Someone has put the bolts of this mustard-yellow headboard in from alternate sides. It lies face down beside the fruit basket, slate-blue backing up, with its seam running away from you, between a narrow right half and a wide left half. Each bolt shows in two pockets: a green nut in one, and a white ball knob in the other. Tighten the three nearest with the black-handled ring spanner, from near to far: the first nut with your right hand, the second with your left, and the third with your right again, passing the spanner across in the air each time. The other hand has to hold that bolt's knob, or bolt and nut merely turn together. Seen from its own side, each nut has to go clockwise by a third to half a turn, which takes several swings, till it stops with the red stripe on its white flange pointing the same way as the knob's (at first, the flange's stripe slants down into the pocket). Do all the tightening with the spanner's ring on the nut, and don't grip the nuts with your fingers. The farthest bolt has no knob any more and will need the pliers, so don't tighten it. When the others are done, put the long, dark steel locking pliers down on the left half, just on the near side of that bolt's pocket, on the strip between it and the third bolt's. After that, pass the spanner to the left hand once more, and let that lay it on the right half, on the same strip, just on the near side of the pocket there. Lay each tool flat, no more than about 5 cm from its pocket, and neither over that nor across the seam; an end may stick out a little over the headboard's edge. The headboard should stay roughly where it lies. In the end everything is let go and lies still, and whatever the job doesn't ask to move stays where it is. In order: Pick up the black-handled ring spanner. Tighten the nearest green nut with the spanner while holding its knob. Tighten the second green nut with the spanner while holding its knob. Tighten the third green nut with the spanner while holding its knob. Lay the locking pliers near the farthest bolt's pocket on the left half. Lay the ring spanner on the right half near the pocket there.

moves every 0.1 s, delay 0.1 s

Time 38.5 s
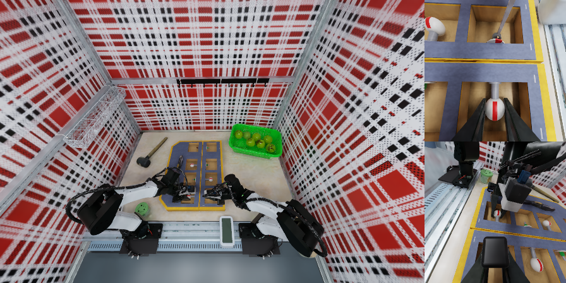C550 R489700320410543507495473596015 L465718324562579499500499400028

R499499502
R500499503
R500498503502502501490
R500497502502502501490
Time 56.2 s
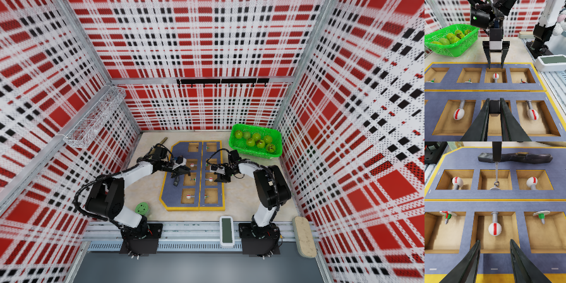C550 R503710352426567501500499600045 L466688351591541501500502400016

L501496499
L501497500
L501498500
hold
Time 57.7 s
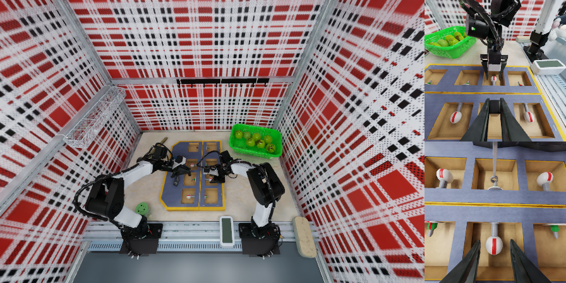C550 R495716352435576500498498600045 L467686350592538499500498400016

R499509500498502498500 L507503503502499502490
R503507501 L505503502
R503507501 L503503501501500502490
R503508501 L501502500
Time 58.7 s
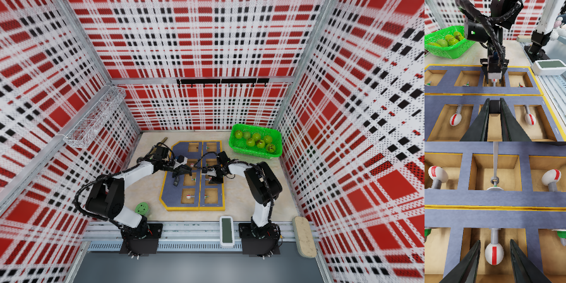C550 R494718352437578500499498600045 L469686350592539499500499400016

R502505498
R502503498 L499502501
R501502498
R501501498
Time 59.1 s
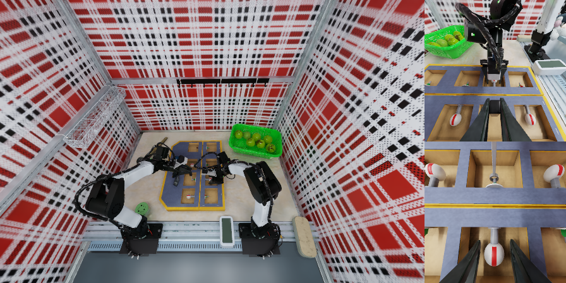C550 R494719352438578500499499600045 L469686350592539499500499400016

hold
hold
hold
hold
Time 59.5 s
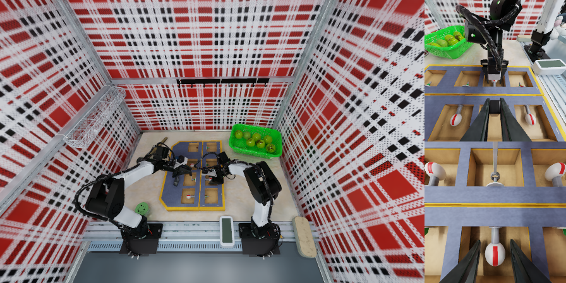C550 R494719352438578500499499600045 L469686350592539499500500400016

hold
R500500500500500500460 L501504502487500500490
R500500500500500500460 L502506504474500501490
R500500500500500500473 L502506509466500500490
R500500500500500500473 L500503508462501499490
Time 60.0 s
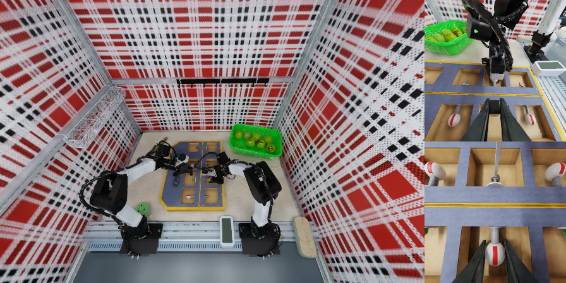C550 R494719352438578500499499600028 L470687354591541494499486401016

R500500500500500500473 L497503508461500498490
L496503509461499498490
L497504510463499497490
L497504512464499497490
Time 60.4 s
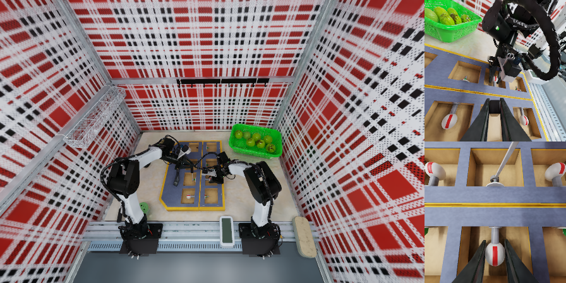C550 R494719352438578500499499600028 L470689362591539484501460408016

L498506514470498496490
L497506516476497495490
L498502507487498496490
L500498503496499497490
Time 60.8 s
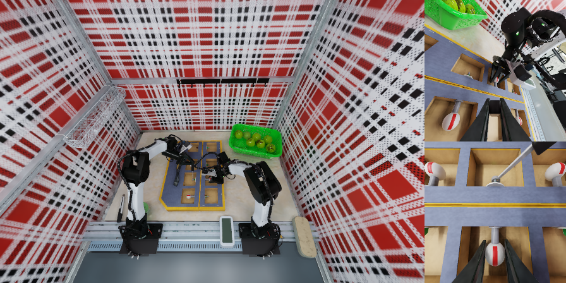C550 R494719352438578500499499600028 L470694369591533475502436423016

L500495499501500497490
L500495499501500497490
L500495499501500497490
L500495499501500497490
L500495499501500497490
L500495499501500497490
L500495499
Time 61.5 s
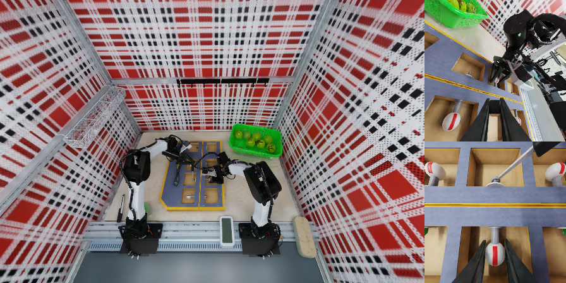C550 R494719352438578500499499600028 L470694369591532475501437423016

L500496499
L500497499
L500497499
L499498499
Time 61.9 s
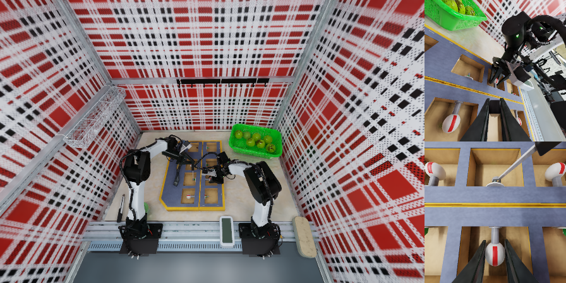C550 R494719352438578500499499600028 L470693369592531476500438422016

hold
hold
hold
L500498499
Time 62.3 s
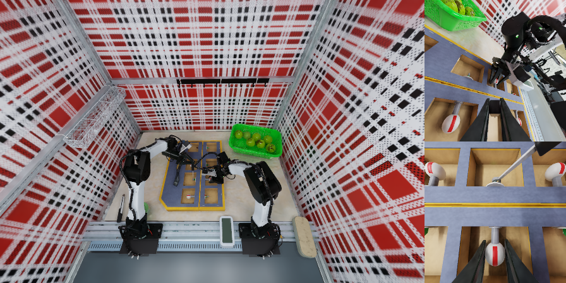C550 R494719352438578500499499600028 L470693369592530476500437422016

L500498499
L500498500
L500498500
hold
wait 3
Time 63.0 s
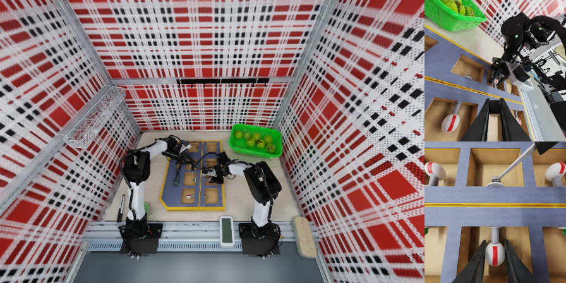C550 R494719352438578500499499600028 L470693369592530476500437422016

hold
L503498500499500499490
L506496501499500498490
L507497501
L509498501
L509499501500501500490
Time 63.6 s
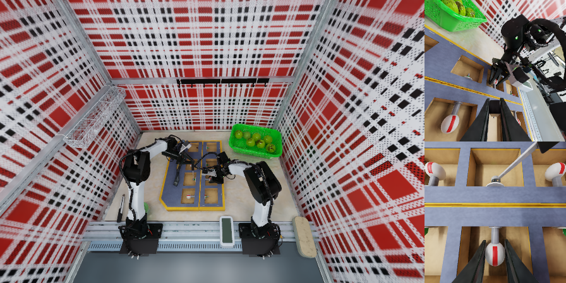C550 R494719352438578500499499600028 L470693369592530476500436423016

L510500501
L512500499
L513500498502503500490
L510498498
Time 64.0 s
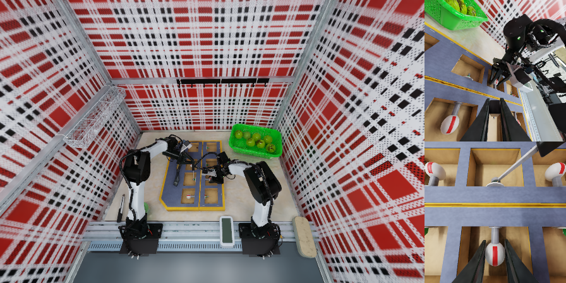C550 R494719352438578500499499600028 L471693370592531476502435424016

L506497500501501498490
L503497501
L503498501
L504498500
L504498500
L504498500
L504498500
L503498500
L503498500
L503498500
L502498500
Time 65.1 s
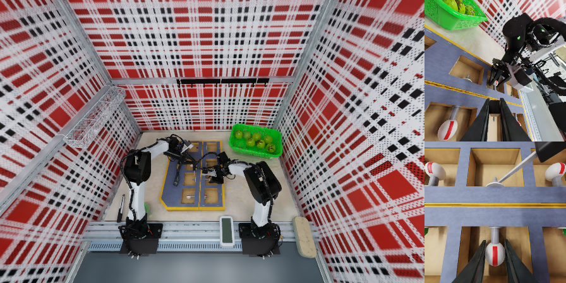C550 R494719352438578500499499600028 L473693369592530475501436423016

L501498500
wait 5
L500498500
hold
hold
hold
L504494502516500500490
L506490504532499501490
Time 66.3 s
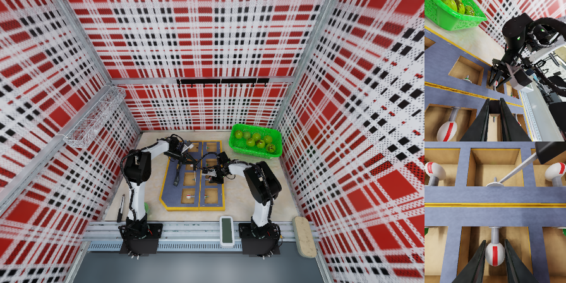C550 R494719352438578500499499600028 L473693369592530475500436423016

L506485497542499502490
L506482493547498503490
L506483492547498502490
L505483491546497502490
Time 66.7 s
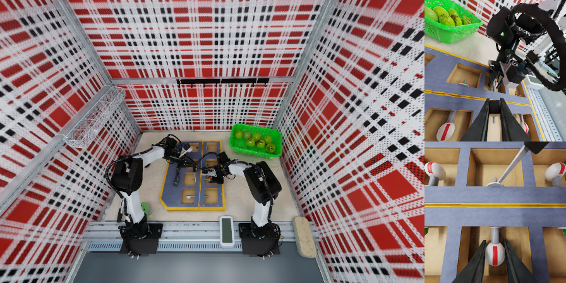C550 R494719352438578500499499600028 L473689362592535485500461408016

L505485491546496501490
L504486490547496501490
L504487490547495501490
L504488491547495500490
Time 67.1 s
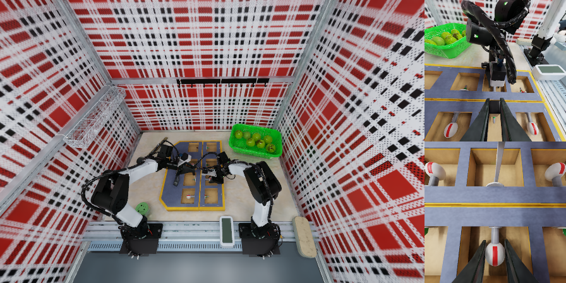C550 R494719352438578500499499600028 L473686351592538498499496400016

L503488491547494500490
L503488492548494499490
L502490491547494498490
L502491490546493497490
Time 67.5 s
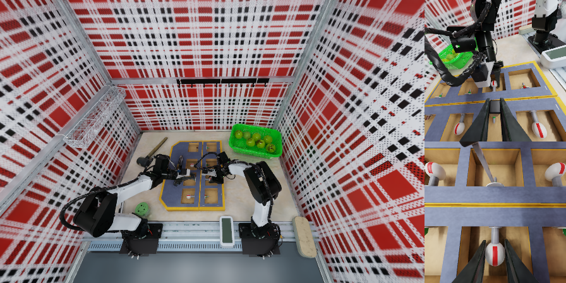C550 R494719352438578500499499600028 L473688341592537512499532405016

L501499488537495498490
L500506485527497500490
L498507494508499501490
L497509500492500502490
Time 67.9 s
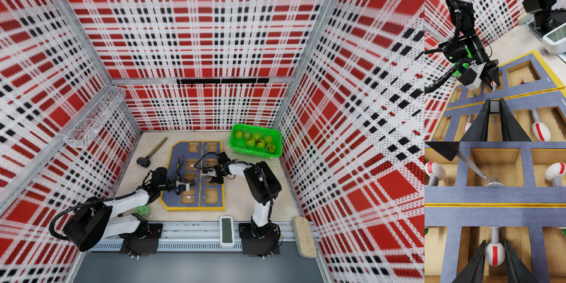C550 R494719352438578500499499600028 L473692333592532522499559419016

L495505506486500502490
L494503507485500501490
L494498507490499501490
L494493507496498500490
